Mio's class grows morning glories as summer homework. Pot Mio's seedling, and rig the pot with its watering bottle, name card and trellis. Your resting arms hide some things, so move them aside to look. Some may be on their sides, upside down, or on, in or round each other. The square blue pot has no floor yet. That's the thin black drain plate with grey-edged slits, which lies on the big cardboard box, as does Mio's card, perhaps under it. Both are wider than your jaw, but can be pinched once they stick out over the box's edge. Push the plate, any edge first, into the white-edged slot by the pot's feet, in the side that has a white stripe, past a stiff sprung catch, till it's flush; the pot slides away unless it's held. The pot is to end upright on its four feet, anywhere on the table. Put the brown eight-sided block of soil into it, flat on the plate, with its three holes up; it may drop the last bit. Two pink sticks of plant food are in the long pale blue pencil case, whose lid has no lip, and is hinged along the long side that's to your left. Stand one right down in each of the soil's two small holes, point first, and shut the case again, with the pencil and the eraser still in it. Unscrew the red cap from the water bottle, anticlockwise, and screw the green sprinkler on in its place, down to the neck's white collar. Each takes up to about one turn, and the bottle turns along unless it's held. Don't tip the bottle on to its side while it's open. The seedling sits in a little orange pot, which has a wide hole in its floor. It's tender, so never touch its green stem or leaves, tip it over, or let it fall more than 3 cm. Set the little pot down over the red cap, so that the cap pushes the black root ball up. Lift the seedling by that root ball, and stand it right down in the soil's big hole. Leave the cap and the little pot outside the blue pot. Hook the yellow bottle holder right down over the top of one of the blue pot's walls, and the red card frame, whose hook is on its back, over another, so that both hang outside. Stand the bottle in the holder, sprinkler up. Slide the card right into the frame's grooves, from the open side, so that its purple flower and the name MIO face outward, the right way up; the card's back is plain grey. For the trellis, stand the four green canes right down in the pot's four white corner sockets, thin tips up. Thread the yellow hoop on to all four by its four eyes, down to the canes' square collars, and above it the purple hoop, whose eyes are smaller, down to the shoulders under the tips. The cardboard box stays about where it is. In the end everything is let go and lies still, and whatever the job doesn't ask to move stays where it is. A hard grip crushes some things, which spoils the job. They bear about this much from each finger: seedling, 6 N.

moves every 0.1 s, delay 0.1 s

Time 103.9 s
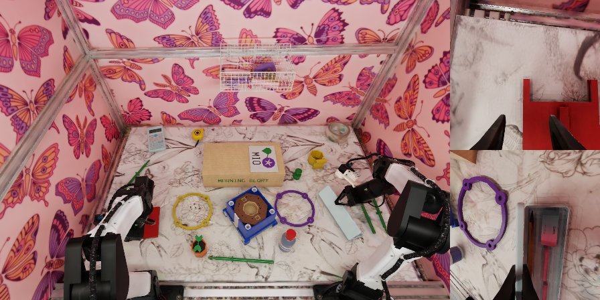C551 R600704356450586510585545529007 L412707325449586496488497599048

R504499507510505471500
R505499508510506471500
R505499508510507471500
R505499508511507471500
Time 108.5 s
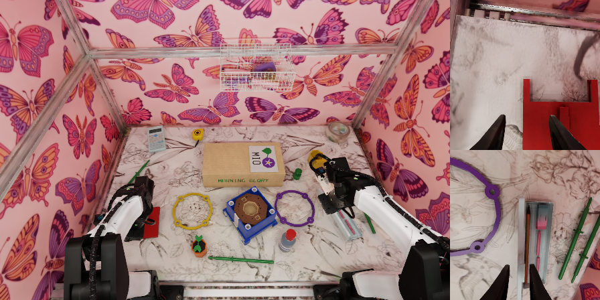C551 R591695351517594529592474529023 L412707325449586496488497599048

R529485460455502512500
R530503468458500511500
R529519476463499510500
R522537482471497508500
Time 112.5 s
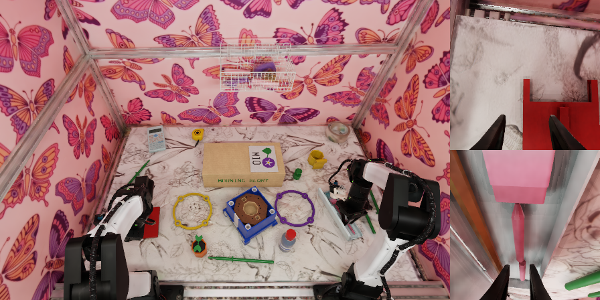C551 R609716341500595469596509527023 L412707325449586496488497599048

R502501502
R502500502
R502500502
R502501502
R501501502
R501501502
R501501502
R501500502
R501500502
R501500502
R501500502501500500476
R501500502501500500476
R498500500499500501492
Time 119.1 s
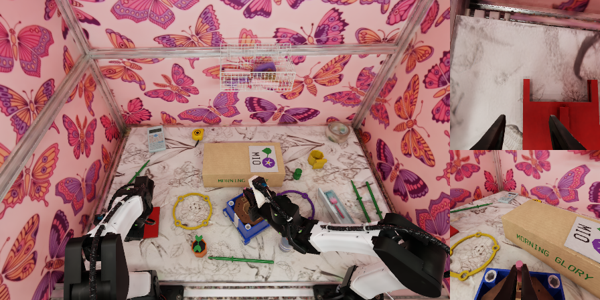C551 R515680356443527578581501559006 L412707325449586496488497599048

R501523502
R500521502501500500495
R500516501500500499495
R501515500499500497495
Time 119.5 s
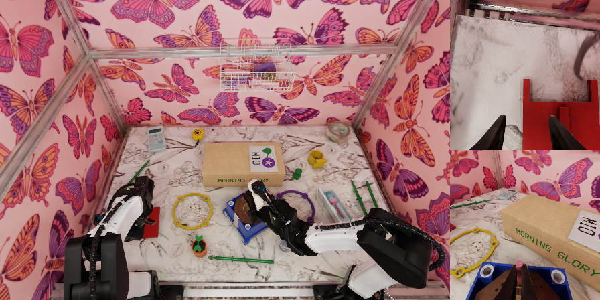C551 R515686356443527578581501559006 L412707325449586496488497599048

R502510499
R502509500
R502509500
R502509500
R501509499
R501509500
R502509500
R502508500
R501507499
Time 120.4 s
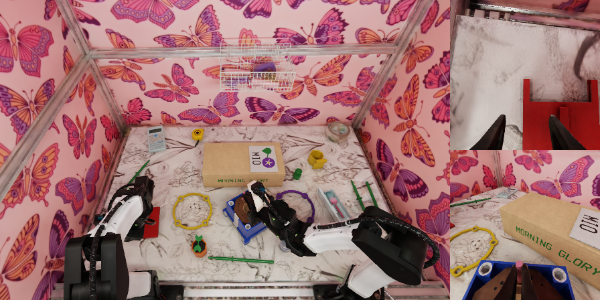C551 R515687356443528578581501559006 L412707325449586496488497599048

R501507499
R501504499
hold
hold
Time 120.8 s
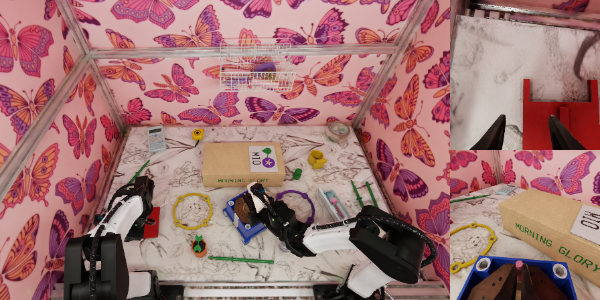C551 R515689356444529577581500559006 L412707325449586496488497599048

hold
R500499500500500500514
R500498500500500501510
R500498500501500501507
R500497500
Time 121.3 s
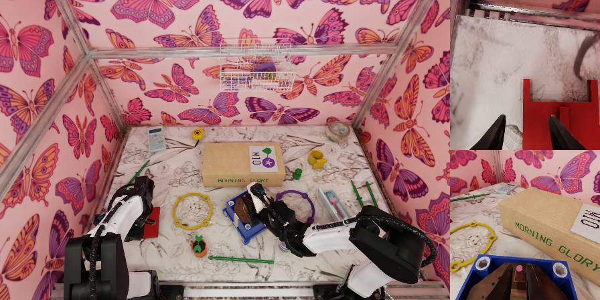C551 R515690356444530577581499559017 L412707325449586496488497599048

R500497500
R499497501
R499496501
R503496496501501501500
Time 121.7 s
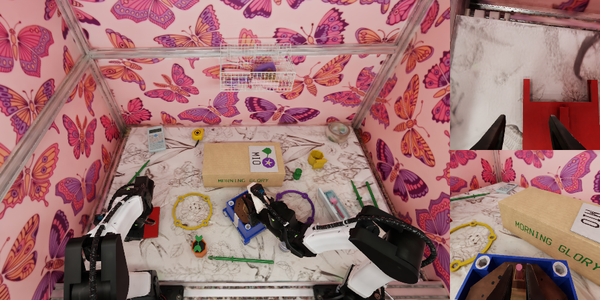C551 R515690356444530577581499559016 L412707325449586496488497599048

R508496491
R519495485497502497500
R527493482494502495500
R537491483489502492500
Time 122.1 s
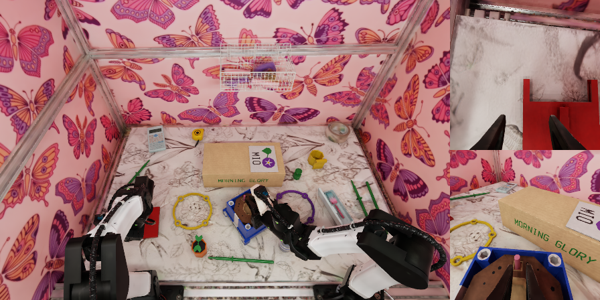C551 R519688353444530577581499559016 L412707325449586496488497599048

R544498485483501488500
R556509493479501484500
R563517499477501482500
R566519506477501482500
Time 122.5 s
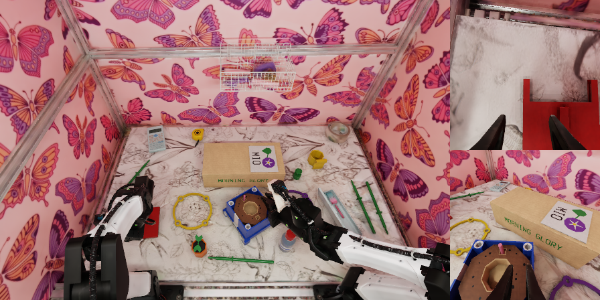C551 R534680351449538577584500555016 L412707325449586496488497599048

R566518508478499482500
R567518501477498485500
R567517493476496489500
R563511479477496495500
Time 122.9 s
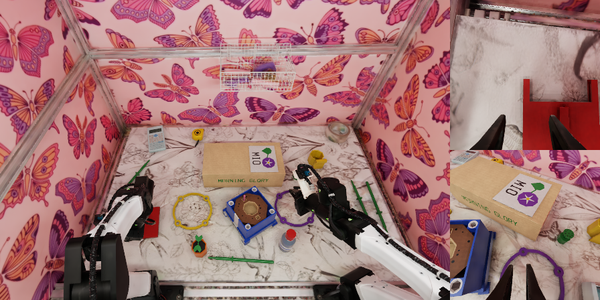C551 R556682358463556574588497547016 L412707325449586496488497599048

R559506470477496501500
R550498461481496507500
R543492457484497512500
R539497462489498513500
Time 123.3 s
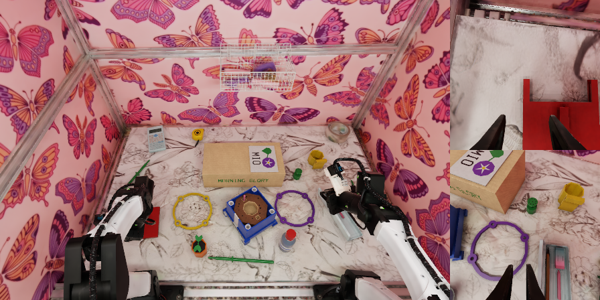C551 R585683354472571565593503537016 L412707325449586496488497599048

R537504469493500513500
R539527483496499507500
R542543495499499500500
R530554496498497499500
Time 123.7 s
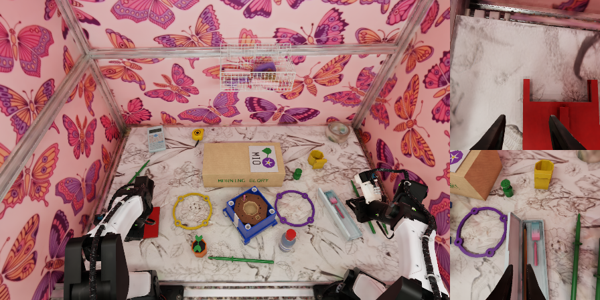C551 R604686347474573563596510527015 L412707325449586496488497599048

R521556493498497499500
R508538492499496500500
R502525492499496502500
R495513493499496504500
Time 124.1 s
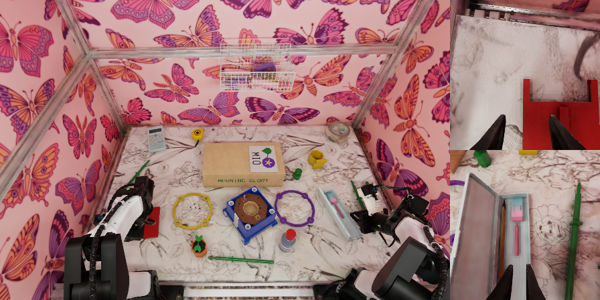C551 R612704344476577559596510526015 L412707325449586496488497599048

R491508493498497506500
R488505493497498507500
R488504493497498507500
R488504493497499508500
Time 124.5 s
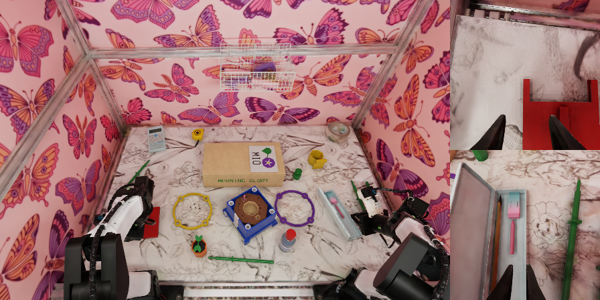C551 R614705344477577559596508527015 L412707325450586496488497599048

R488504493497499508500
R488504493497499508500
R489503493497499507500
R491503494498499506500
R494501496499500504500
R497501498
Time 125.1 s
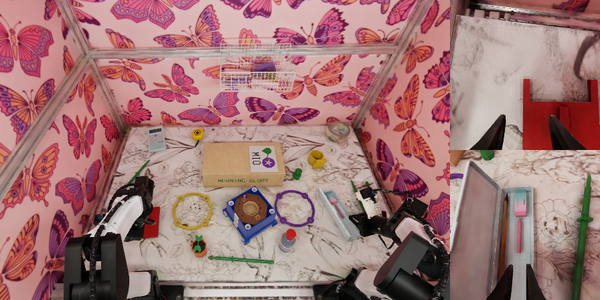C551 R611706342472577558595514528015 L412707325450586496488497599048

hold
hold
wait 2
R501502506501500498504
R501505511502500497500
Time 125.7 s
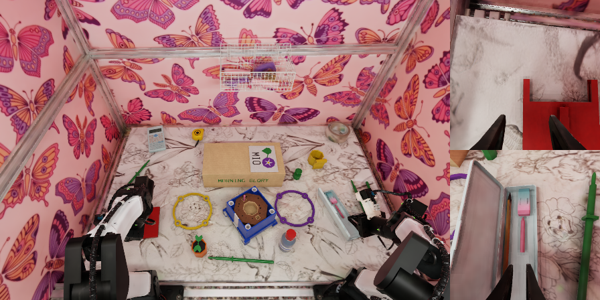C551 R610706342471576558595515528016 L412707325450586496488497599048

R501509515503500497500
R500512518503500496500
R500513519502501496500
R501513520502501496500
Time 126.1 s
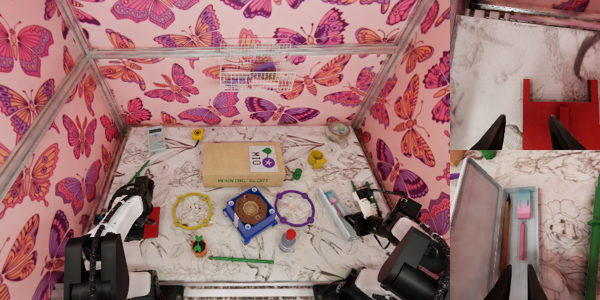C551 R609710345470575558594516529018 L412707325450586496488497599048

R502512517501502496500
R503512513500503496500
R503508507499503497500
R503505503498502498500
